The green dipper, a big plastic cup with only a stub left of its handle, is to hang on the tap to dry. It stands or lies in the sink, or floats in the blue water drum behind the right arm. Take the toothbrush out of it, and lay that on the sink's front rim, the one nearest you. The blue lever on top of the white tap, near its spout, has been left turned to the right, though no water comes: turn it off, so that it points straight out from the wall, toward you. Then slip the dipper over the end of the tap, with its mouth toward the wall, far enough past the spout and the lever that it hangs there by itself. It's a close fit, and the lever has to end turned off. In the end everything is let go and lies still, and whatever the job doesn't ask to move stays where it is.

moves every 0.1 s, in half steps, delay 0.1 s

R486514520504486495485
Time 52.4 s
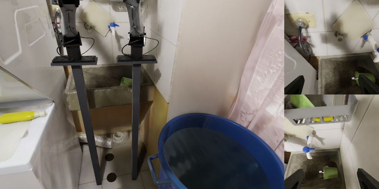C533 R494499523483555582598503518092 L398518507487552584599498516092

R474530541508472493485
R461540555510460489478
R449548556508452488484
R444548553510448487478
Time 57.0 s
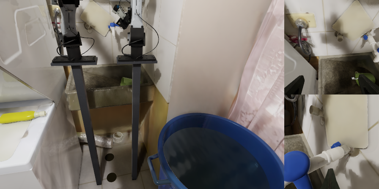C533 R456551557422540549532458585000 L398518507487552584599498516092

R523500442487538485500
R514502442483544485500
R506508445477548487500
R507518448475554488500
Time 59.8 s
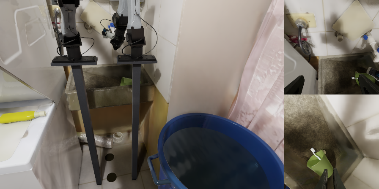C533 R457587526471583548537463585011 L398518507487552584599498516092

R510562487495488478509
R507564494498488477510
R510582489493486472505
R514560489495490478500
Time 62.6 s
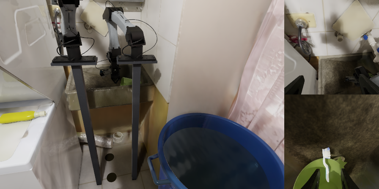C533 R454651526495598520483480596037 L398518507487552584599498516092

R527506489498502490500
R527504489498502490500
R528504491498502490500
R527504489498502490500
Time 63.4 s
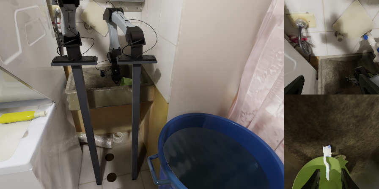C533 R456652526498598519482481596037 L398518507487552584599498516092

R505502494
hold
hold
hold
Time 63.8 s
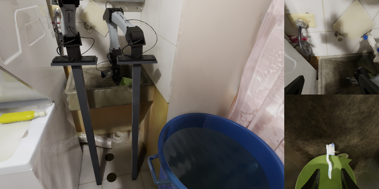C533 R457652524499598519482482597037 L398518507487552584599498516092

R495524506504500502500
R493550510505498503500
R492562512505498503500
R490558517506498501500
R485540526507498503500
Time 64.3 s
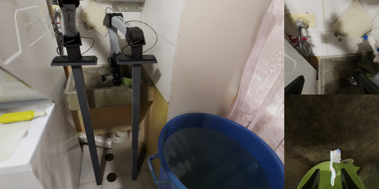C533 R458661523500598519482482597037 L398518507487552584599498516092

R483528532507498503500
R485518526505498503500
R487512523
R490506517504498502495
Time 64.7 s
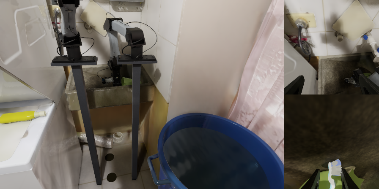C533 R457666525499598520481480596037 L398518507487552584599498516092

R491502514504498502495
R491500514504498502490
R491500514504498502490
R491500514504500502490
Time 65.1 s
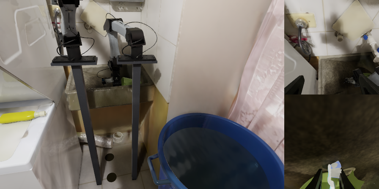C533 R457666525499598521481480596027 L398518507487552584599498516092

R492500512502500501490
R496500509502500501490
R498500504500500500491
R499500502500500500493
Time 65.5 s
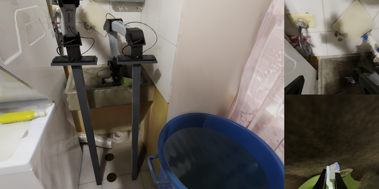C533 R456666527498598522481478596015 L398518507487552584599498516092

R499500502500500500493
R500500500500500500495
R499500502500500500495
R500500500500500500505
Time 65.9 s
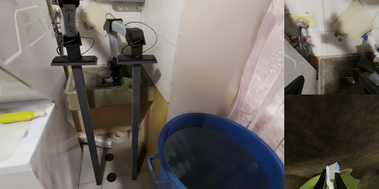C533 R456666527498598522481478596014 L398518507487552584599498516092

hold
R480478491
R462456482
R445442472498498499500
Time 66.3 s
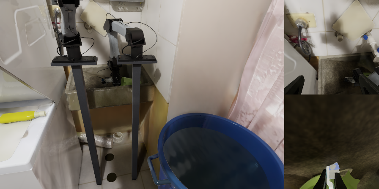C533 R456666526499598521481479596014 L398518507487552584599498516092

R422430472499496502500
R411426482502498505500
R436442494504502506500
R441446485503504504500
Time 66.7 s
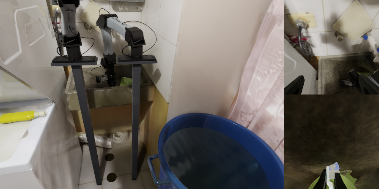C533 R446660520500598518475482595014 L398518507487552584599498516092

R443446471499502502500
R427438463
R434446480504502506500
R437442479505502504500
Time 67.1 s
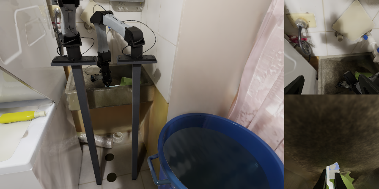C533 R439655515500599516473485595014 L398518507487552584599498516092

R442440468501502503500
R431434459499500502500
R439442471
R458428458500504500500
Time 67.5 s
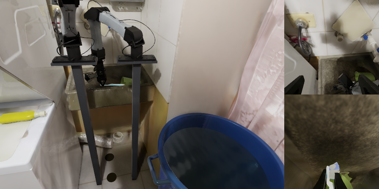C533 R431649508502599514470487595014 L398518507487552584599498516092

R475414440497506496500
R505414438498506495500
R526428450500508496500
R555442459498510490500
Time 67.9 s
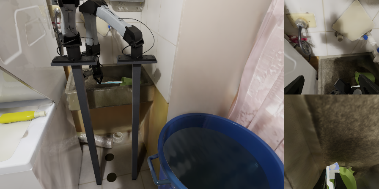C533 R430639499506599511469491595014 L398518507487552584599498516092

R547458471498508490500
R546460478499508493500
R551458477501508494500
R565454471500508491500
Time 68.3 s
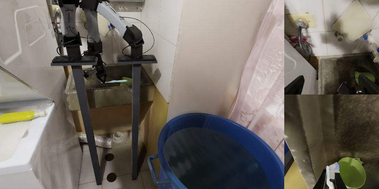C533 R440635493514599507471497596014 L398518507487552584599498516092

R546462482501508494500
R545468484501508494500
R548474483501508494500
R552476478499508493500
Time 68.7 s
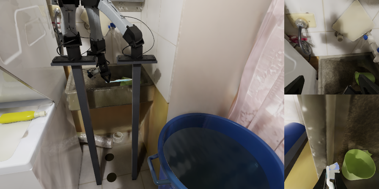C533 R449631489520598505472501596014 L398518507487552584599498516092

R535478488502506496500
R512492497504506500500
R499504502505506503500
R499512502505506503500
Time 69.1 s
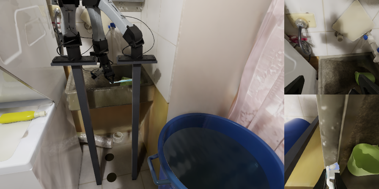C533 R455631486524597503474504596014 L398518507487552584599498516092

R504516495
R505512494
R501512498
R497512501
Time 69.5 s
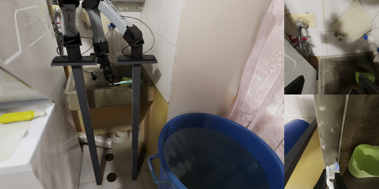C533 R456633485524597503475503597014 L398518507487552584599498516092

R499516502
R503514499
R501510498
R500504500
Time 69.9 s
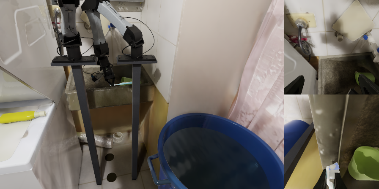C533 R456636486523597503475503597014 L398518507487552584599498516092

hold
hold
hold
hold
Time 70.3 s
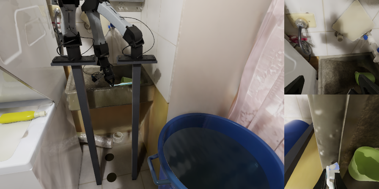C533 R455636486523597503475503597014 L398518507487552584599498516092

hold
hold
R504500497
R504500497
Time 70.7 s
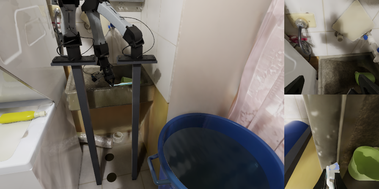C533 R455636486523597504476501597014 L398518507487552584599498516092

R504500495
R504500495
R505504494
R504508491
R504510491
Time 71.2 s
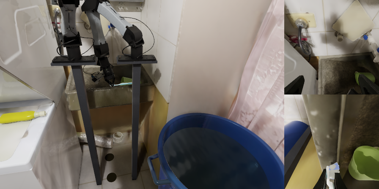C533 R455637486523597504477501597014 L398518507487552584599498516092

R504510491
R502508492
R501506494
R501506494498498499516
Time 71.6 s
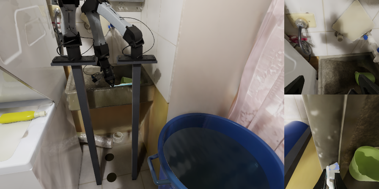C533 R456637486523597505477501597014 L398518507487552584599498516092

R501506494497498501516
R500506496497498501510
R499506497
R499506497
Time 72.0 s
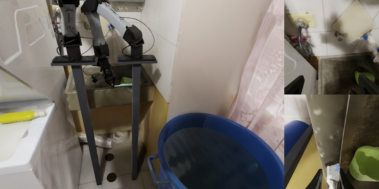C533 R456637485524597505477501597029 L398518507487552584599498516092

R499506497
R499496497
R499488497
R498468499
R493450501
R480434524507504503500
R467430546515508505500
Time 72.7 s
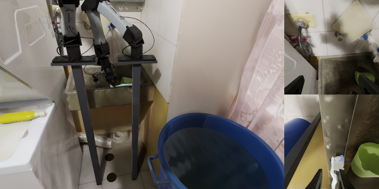C533 R458634484526597503477503597029 L398518507487552584599498516092

R469448556529516500500
R474468561537524497500
R477484562543530494500
R477490562545532493500
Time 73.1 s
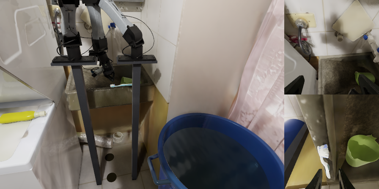C533 R456627490528595512484492598029 L398518507487552584599498516092

R482498558548532492500
R491504551546532491500
R498506550546532491500
R498504552548532492500
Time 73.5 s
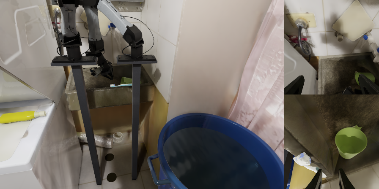C533 R454628498536589528499471596029 L398518507487552584599498516092

R498504552550532493500
R498502552552532494500
R498502552554530494500
R498502552553530496500
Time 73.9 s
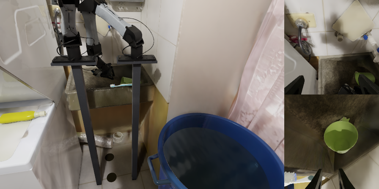C533 R455630505546579540511450586029 L398518507487552584599498516092

R500502551555528497500
R502502552555528497500
R506502552556528498500
R508502553557528501500
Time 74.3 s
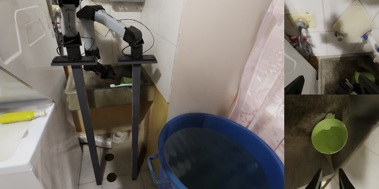C533 R456633511556566550519431570029 L398518507487552584599498516092

R511502552559526501500
R515502552559526501500
R522506548559524501500
R522508542558522503500
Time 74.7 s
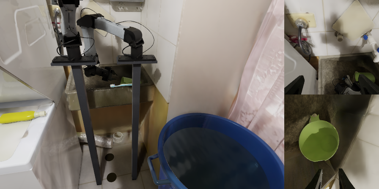C533 R459635516565551557524416548029 L398518507487552584599498516092

R514502531547514504500
R511502527537508506500
R509500524529504505500
R509502522523502502500
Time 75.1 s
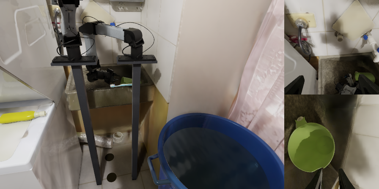C533 R462638519569540560527408529029 L398518507487552584599498516092

R511504519520502500500
R511504519517502501500
R508504519515502501500
R509504518515500501500
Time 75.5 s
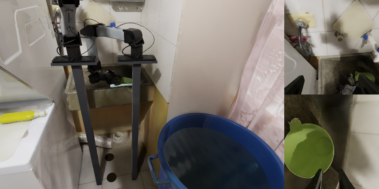C533 R465639520570535562528406522029 L398518507487552584599498516092

R504502515513500500500
R500498513509500500500
R498496514506500501500
R496494514506500501500
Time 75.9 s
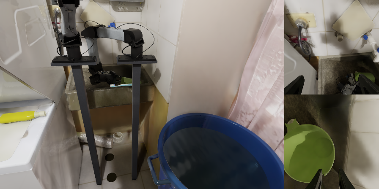C533 R466640521570533563528406519029 L398518507487552584599498516092

R497494512
R497494512
R498496510
R498498508
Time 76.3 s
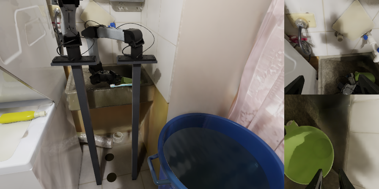C533 R466640521570532563528406517029 L398518507487552584599498516092

R497498505
R497500501
hold
hold
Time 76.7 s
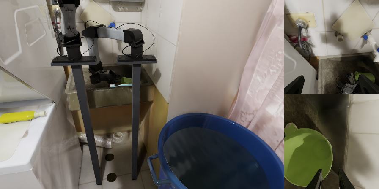C533 R466639522570532564528405516029 L398518507487552584599498516092

hold
hold
R518504513496500498500
R534508527495500497500
R546506533489498490500
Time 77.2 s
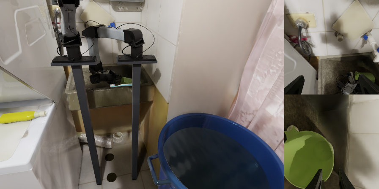C533 R466641524569533564532406514029 L398518507487552584599498516092

R547500531485496484500
R531494528486494482500
R522492524486494482500
R516490518489494486492
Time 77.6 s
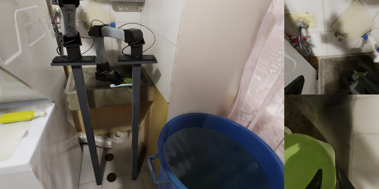C533 R474644529570533563532406515029 L398518507487552584599498516092

R512492512492494489492
R509490504492496489474
R505490503493496492478
R502492501494498495494
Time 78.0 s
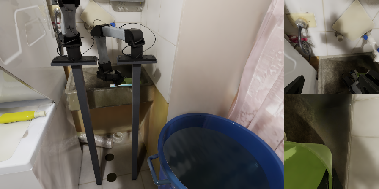C533 R475643531571531564527405515006 L398518507487552584599498516092

R499498497492498498495
R498498499493498501495
R498498499493498501495
R490470498492500503495
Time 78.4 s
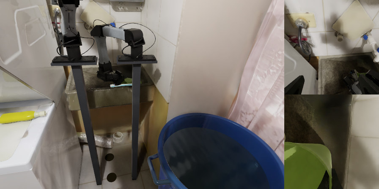C533 R476643531571530564526405517006 L398518507487552584599498516092

R479440501493500506495
R472438509500500509495
R467442513503500526495
R473452505495500538495
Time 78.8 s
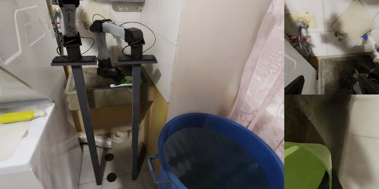C533 R476637530571535561527406522006 L398518507487552584599498516092

R481460498485498541495
R482468500479496543495
R487474500477494544495
R492478498475494543495
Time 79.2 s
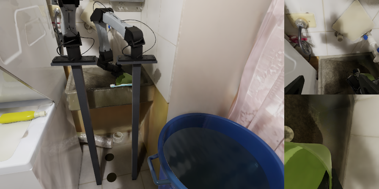C533 R474630529560554559548416527006 L398518507487552584599498516092

R494478495475492543495
R491476496476490546495
R488474497478488547495
R488472497480486548495
